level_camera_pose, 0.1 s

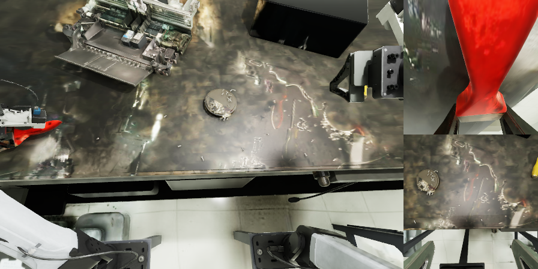R 282 269 216, -1 89 45, 100 -1 4, 92. L -527 534 221, -18 98 -12, 37 -5 -93, 47. Camera 568, 3 91 41, 100 -3 0
R570567304499589545600499504092 L368634305482598488537495407047

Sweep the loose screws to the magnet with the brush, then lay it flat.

L383623310514598511547504412001
